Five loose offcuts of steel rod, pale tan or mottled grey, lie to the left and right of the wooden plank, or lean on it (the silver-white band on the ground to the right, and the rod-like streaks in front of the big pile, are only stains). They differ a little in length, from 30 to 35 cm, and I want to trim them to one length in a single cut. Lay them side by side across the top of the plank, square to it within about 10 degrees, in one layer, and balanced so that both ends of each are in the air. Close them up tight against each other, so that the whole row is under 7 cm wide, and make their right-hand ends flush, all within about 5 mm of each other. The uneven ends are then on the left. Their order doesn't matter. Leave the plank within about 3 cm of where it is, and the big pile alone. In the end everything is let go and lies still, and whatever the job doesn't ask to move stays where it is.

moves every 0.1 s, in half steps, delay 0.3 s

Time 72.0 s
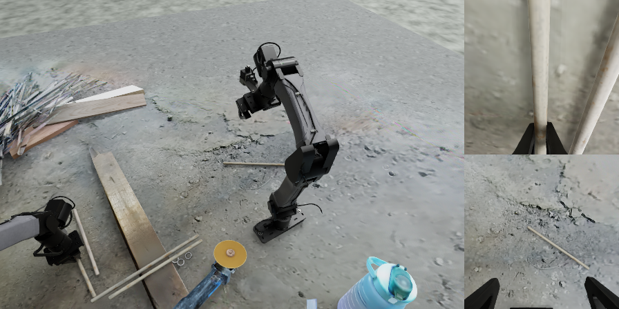C548 R517640428473587541584500555073 L369724330500600498575501566012

R506586519486452488494 L506374509504506501490
R505584518488450489500 L513370509506510502490
R506584519488450489500 L530382499504522501490
R508584517489450488500 L546390490502534501490
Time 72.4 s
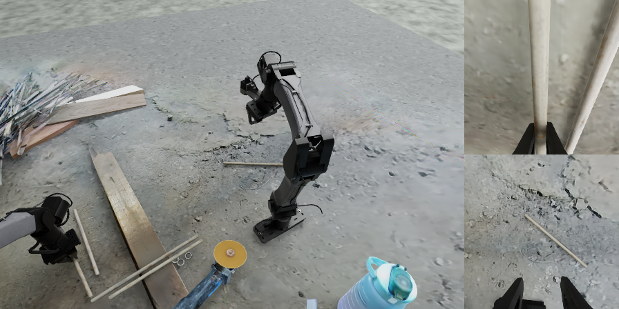C548 R521655430475593526573501568041 L368713331501600496574502567012

R509586518489450488500 L564408488500546500490
R512588515488450485500 L572422491502554501490
R514588515490452483500 L573436492504556501490
R519590515491452482500 L573444492504556501490
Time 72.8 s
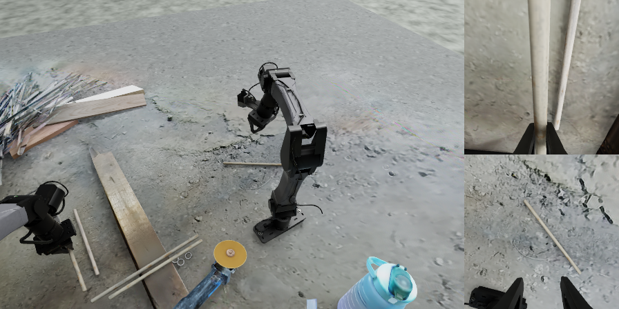C548 R522666433478596515558501581041 L373703331500600496581502558012

R524592514493454478500 L571448495507556500490
R528592516492454476500 L570448500507558500490
R529594515492454476500 L571452502507558500490
R529592515494454474500 L571454502507558500490
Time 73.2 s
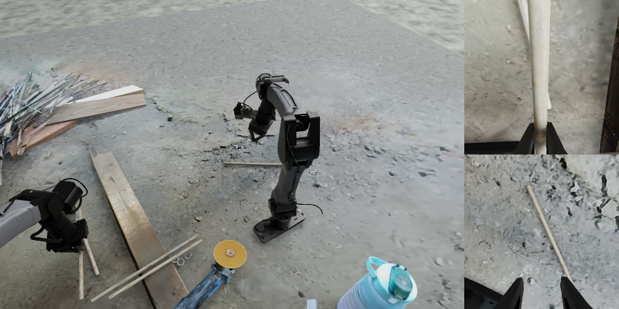C548 R523680435482598506539502592041 L385700329499600494594503535012

R528594512494454474500 L572460501504558501490
R528592512496454473500 L572466498503558502490
R523566509496466481500 L570470500502558501490
R514538500497476486500 L570470500502558501490
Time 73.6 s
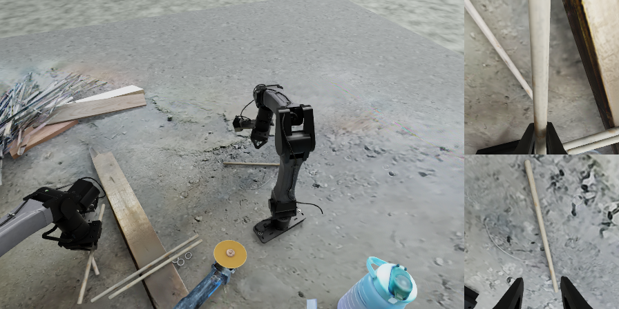C548 R526693438493600501520501598041 L396696329499600497600501508012

R507516497498486492500 L570468500503558502490
R505512489495490494500 L573468499504558501490
R504512483492492494500 L572468498504560501490
R505512482492494494500 L570466500503558502490
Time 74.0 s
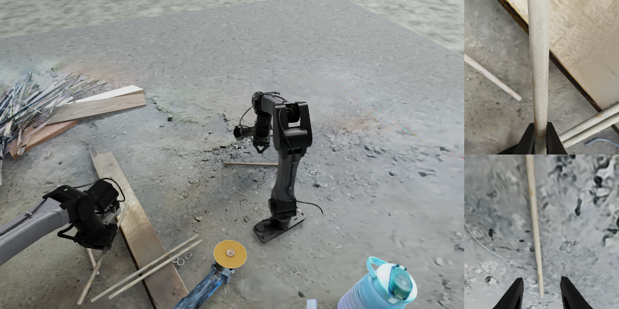C548 R528700441499600502508498600041 L407695329498600496598501481012

R502512482491496496500 L570468500503558502490
R501510484492498497500 L572468498503560502490
R501506488494498498500 L568472496503560502490
R502504489 L567474495505560503490
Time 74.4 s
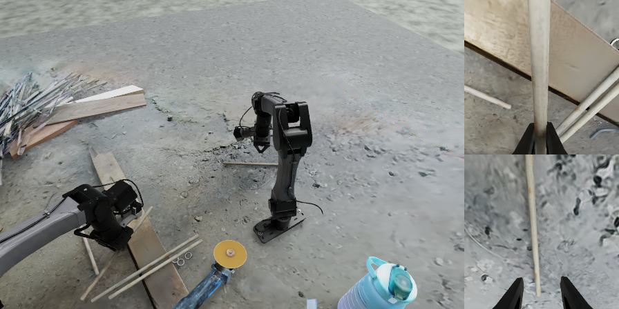C548 R529701440500600502506498600041 L419694328498600497589500455012

R501502491 L561490496505556503490
R501502491 L551502496505550503490
R502502494 L542506499505542503490
L530506506507530500490
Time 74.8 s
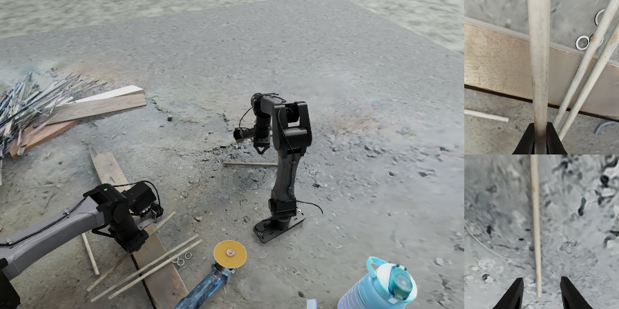C548 R529701440501600500505500600041 L430694328498600497574500433012

L525504512511520498490
L521502515512514496490
L517506511508512498490
L514508505507512500490
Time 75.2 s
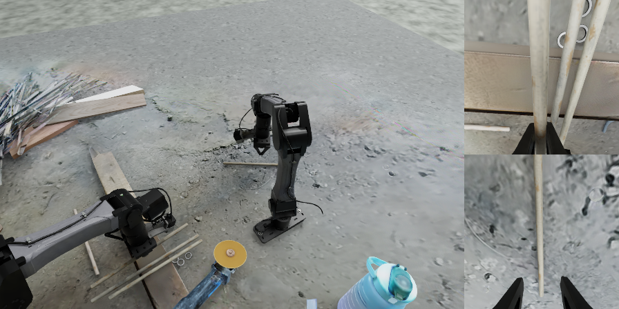C548 R529702439501600499505501600041 L433698326496600496564499423012

L514510505507512500490
L513510502507512500490
L515508503507510500490
L514502505507510500490
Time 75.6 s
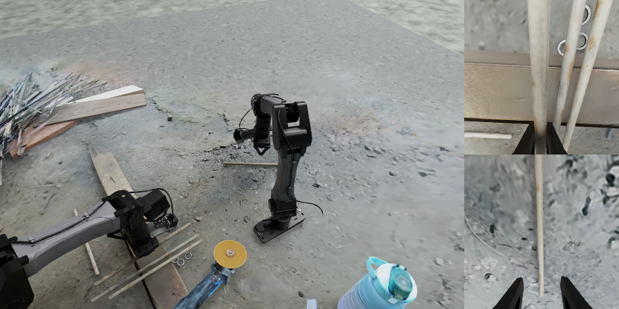C548 R529702439501600499505501600041 L434701327497600497563499422012

L514498505507510500490
L511494505507508500490
L511494502506508502490
L511492502506508502490
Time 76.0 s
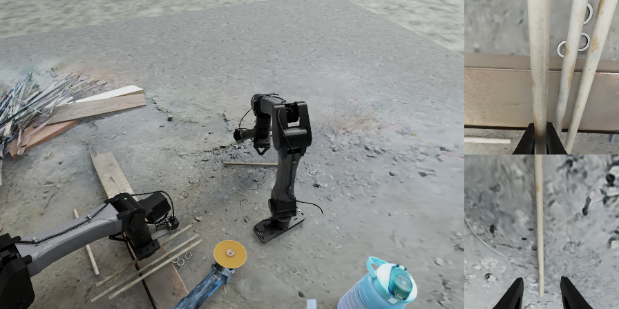C548 R529702439501600499505501600041 L434703327497600497562500422012

L509492501506508502490
L508492503504508501490
L507492505504504501490
L505492506
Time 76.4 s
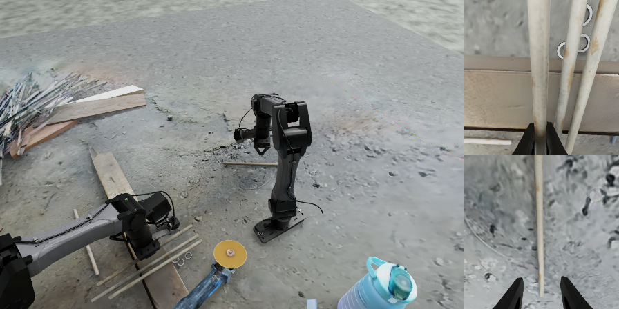C548 R529702439501600499505501600041 L435703327497600498561501421012

L505492506
L505492506
L504494505
L502496501
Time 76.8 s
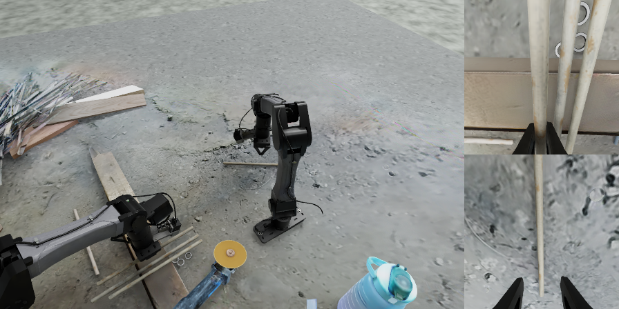C548 R529702439501600499505501600041 L435703327496600499559502419012

hold
hold
R500528500 L501508498
R501560498 L501518498
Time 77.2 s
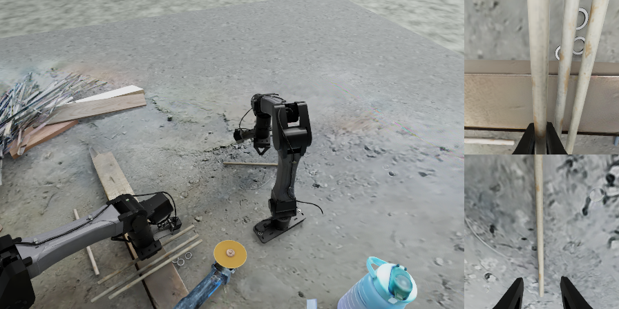C548 R529702439501600499505501600041 L436702328496600500559502419012

R500570500 L502522497
R498566513506500502500 L501528496
R495552525512500503500 L499532494
R495544528513500502500 L496534492
R495534525513500502500 L496530492
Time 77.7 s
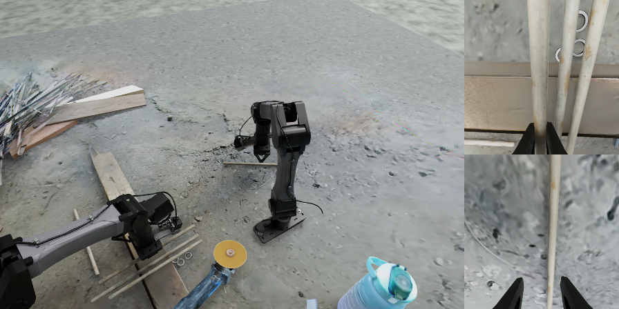C548 R530712435502600493504507600041 L437703328497600501559503419012

R496528524511500502500 L496526492
R497524522511500502500 L496524492
R498522521509500501500 L494524491
R498520518509500501500 L494524491
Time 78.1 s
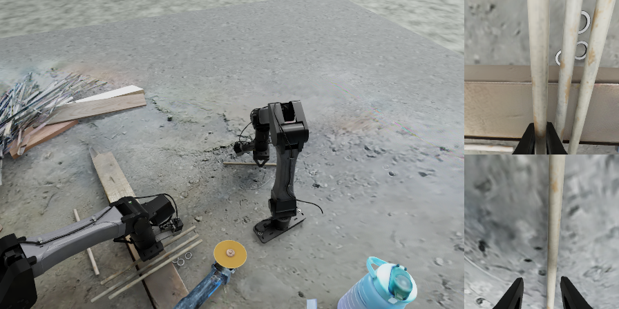C548 R529718435502600495504505600041 L437705328497600501559503419012

R498518518509500501500 L492524490
R498518518509500501500 L494524491
R499518516506500502500 L494524491
R499514516506500502500 L494522491
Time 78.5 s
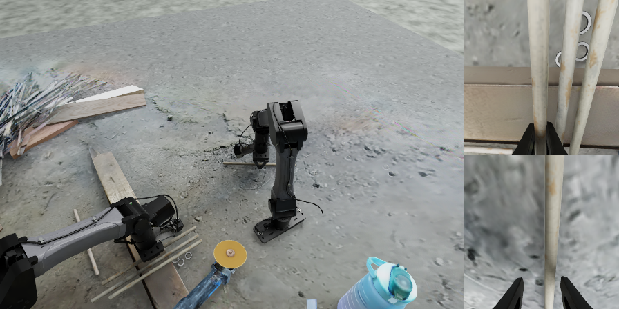C548 R529722436502600496504504600041 L437706328497600501559503419012

R497508515506500502500 L494520491
R497502515506500502500 L492518490
R498502513506502502500 L492518490
R497502515506502502500 L492518490
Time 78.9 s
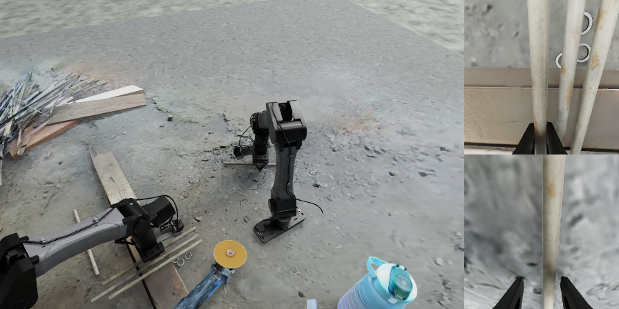C548 R529724436502600496504504600041 L437707328497600501559503419012

R498502513506502502500 L494514491
R497502515506502502500 L498506496
R497502515506500502500
R498502513506502502500
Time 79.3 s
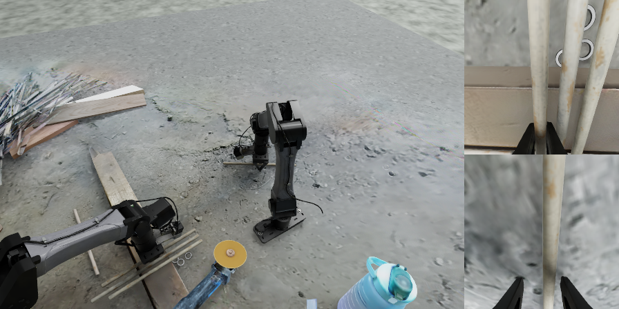C548 R529724436502600496504504600041 L436709327496600500559502419012

R498502513506502502500
R497502515506500502500
R498502513506500502500
R498502513506502502460 L498500499500500500514
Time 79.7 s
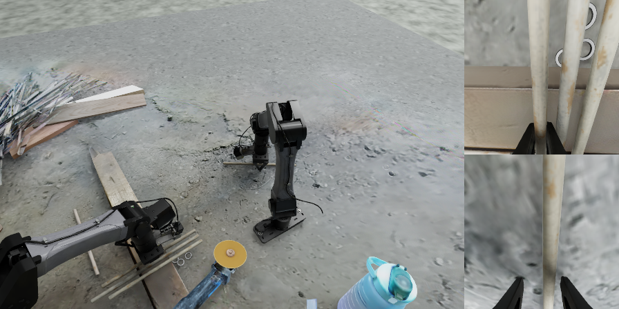C548 R529724436502600496504504600041 L436709327496600500559502419012

R498502513506502502460 L498500499500500500506
R498502511504502501483
R497502508504502501489
R497502508504502501489
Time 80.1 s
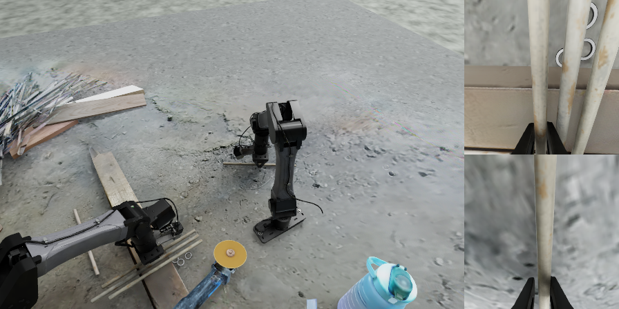C548 R529724437502600497504503600012 L436709327496600500559502419021

R498502506504502501489
R500502507
R500474507 L500484500
R498446506 L500468500
R488424497504500501490 L491444503500494500500
R477404487504498501490 L483420508501488498500
R460406477511494502490 L458426515501472498500
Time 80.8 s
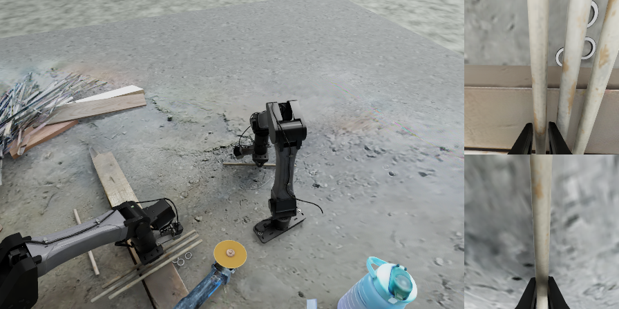C548 R529724437502600497504503600013 L436709327496600500559502419018

R443422463512492503490 L435442517501460498500
R437442450508492503490 L416460520498450499522
R440460435503494502490 L411474517498446499522
R442468432502498501490 L414486512496446499511
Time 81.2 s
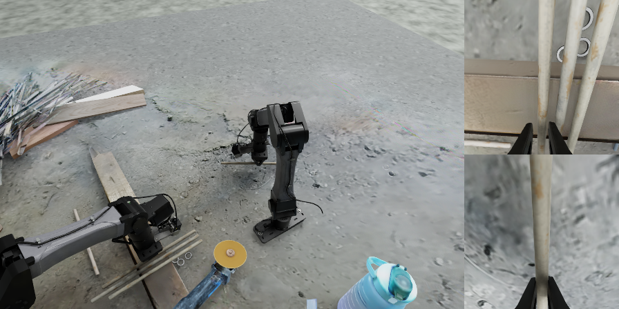C548 R525715433502600497498503600013 L433702329497600501566503425018

R443466435505498503490 L417486511498446499500
R441464441507498505490 L421484516499446497500
R440464442507500505490 L423484518502444497500
R438466441505500506490 L425484521502444497500
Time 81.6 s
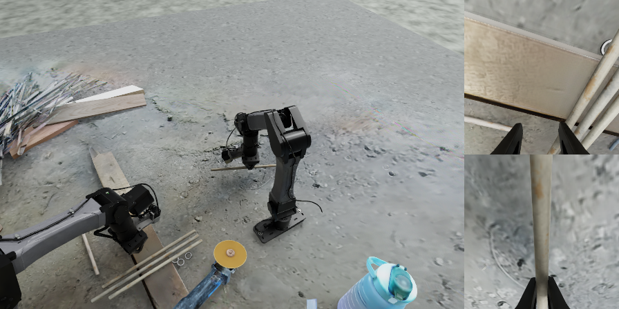C548 R515713422503600496490504599013 L420702332495600499584503445039

R441468438505500506490 L428486521503446495500
R442466436505500506490 L428486524505446496500
R442466436504500505490 L428486524506446495500
R441466438503500507490 L430486525506446495500
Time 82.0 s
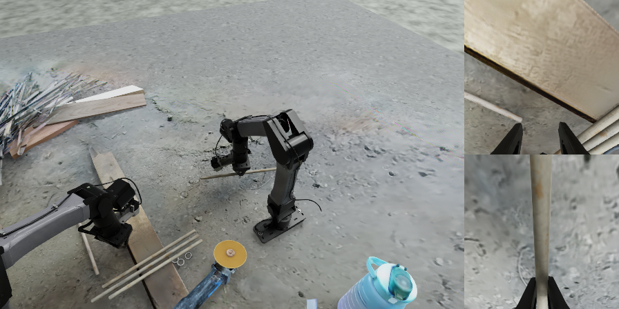C548 R505711412503600498483503598013 L407702335495600497596504471039

R441468438503502507490 L430486525506444495500
R437464440504502508490 L432486526506446495500
R433462442505502511490 L430486525506446495500
R429458444505502511490 L430488525506446495500
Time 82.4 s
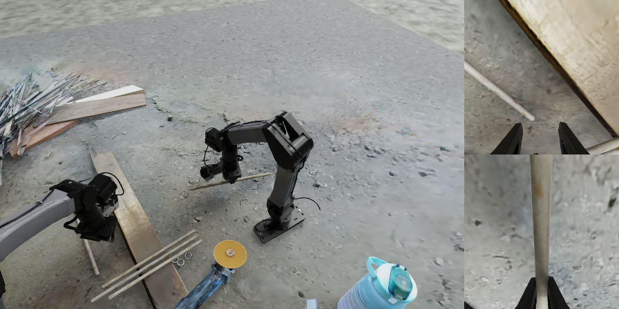C548 R496710401504600497476504597013 L395702339496600496600504498039

R425458447504502512490 L432488526506446495500
R423460445504502512490 L432490529506446495500
R426466442502500508490 L433490532506446495500
R428470439500500507490 L432490536506444495500
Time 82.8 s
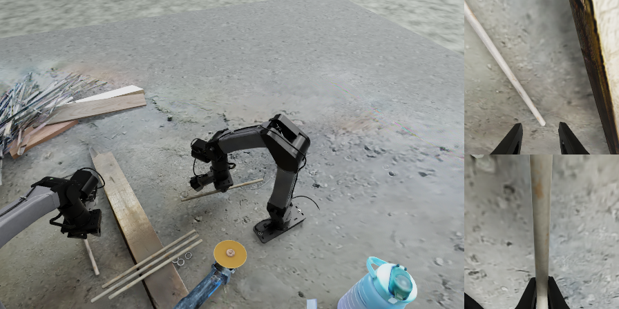C548 R487708390504600499470502595013 L383702342496600496597505525039

R427468440500500507490 L432494539506444495500
R427468440500500507490 L456498528503460495500
R426466438499500509490 L479500520501478496500
R427466436499500509490 L497498515501490496500
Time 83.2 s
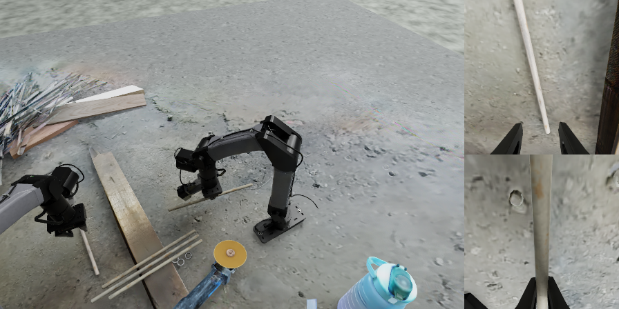C548 R477707380503600500464501593013 L371701345497600498586504551039

R430466436499500509490 L500496514503494495500
R429466434499498509490 L502496511501496496500
R429468434497498508490 L502496511
R430468433498498506490 L500496510
